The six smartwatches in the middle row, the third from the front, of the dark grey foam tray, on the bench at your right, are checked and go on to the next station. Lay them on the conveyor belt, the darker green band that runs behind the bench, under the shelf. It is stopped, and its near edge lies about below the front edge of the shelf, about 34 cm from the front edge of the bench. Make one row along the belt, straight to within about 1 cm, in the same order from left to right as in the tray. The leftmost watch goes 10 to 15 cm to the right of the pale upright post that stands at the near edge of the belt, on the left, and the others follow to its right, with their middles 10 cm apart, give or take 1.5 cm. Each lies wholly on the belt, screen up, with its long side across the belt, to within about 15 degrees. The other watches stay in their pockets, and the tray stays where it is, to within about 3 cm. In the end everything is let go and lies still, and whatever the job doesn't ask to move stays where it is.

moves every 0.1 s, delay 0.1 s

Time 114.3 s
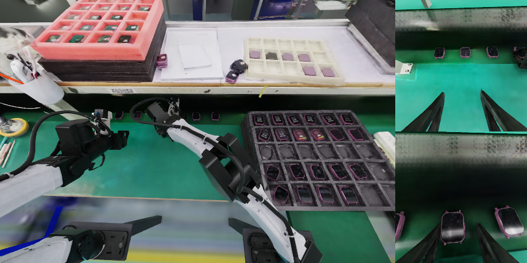C562 R472641344511566575599496489060 L415624315502566575600500498060

R489466463503500505500
R491465467503500505500
R489461467503500505500
R490460469503500505500
R492456472503501506500
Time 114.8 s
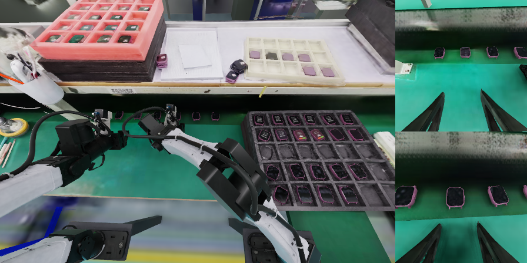C562 R471639330511567574599494490060 L415624315502566575600500498060

R492457481504501507500
R492447485504502506500
R494438484503502505500
R491442490505501507500
R484444499508501511500
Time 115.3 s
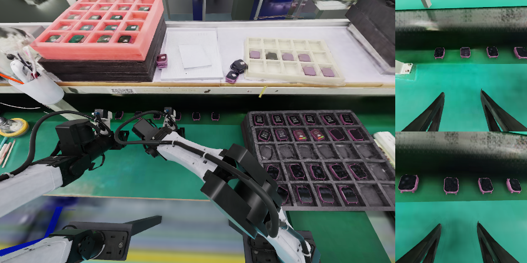C562 R473633321515569571599489490060 L415624315502566575600500498060

R485452502508501510500
R487460502506501509500
R488463501506500508500
R488464500506500508500
R490467500505500507500
